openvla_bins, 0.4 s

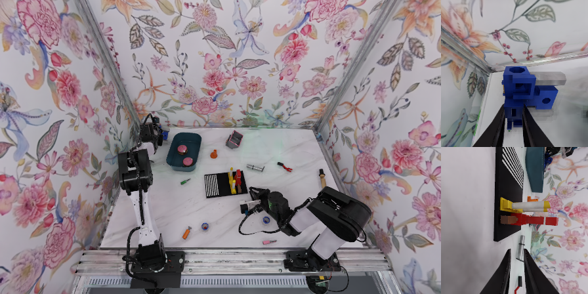R 150 209 899, -49 -36 80, -8 -89 -45, 20. L -377 -68 1088, -19 -29 94, 95 17 24, 26. Camera 882, 1 -63 -77

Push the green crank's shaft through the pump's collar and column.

128 128 128 128 128 128 52 129 129 127 127 128 127 1
